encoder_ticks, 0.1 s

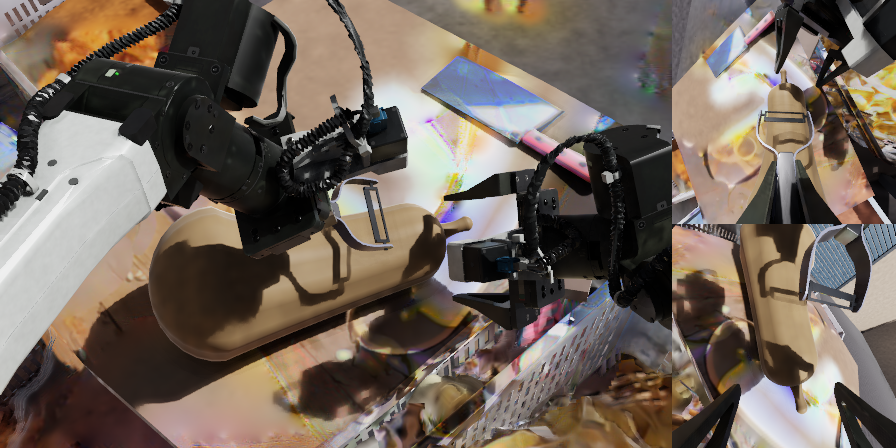R joints 17 121 61 28 -43 -68, 443 -54 65, 39 84 -38, 76 -5 65, 94. L joints -26 116 109 -57 11 56, 428 67 175, 30 -36 -88, -95 -15 -26, 18. Camera 17 2 702, 60 8 -80, -6 -99 -15
2241,3424,2745,2367,1555,1277,94,1753,3368,3292,1396,2175,2682,18

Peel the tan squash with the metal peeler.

2241,3424,2745,2367,1555,1277,94,1752,3365,3286,1396,2177,2684,0
